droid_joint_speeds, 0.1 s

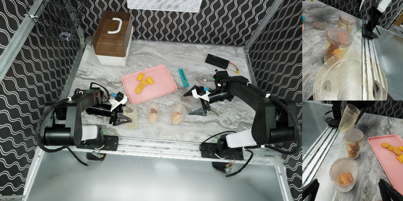R joints 12 80 46 -58 -64 -94, 180 -122 153, -17 88 -44, 98 20 3, 93. L joints 9 70 22 -57 72 84, 118 151 114, -2 -95 -31, -93 -10 35, 64. Camera -199 42 856, 48 2 -88, 7 -100 2

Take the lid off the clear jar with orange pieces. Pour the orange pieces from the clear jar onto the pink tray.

[-0.03, 0.04, 0.04, -0.08, 0.01, -0.11, 0.00, -0.10, 0.16, -0.30, 0.41, -0.04, 0.45, 0.50]
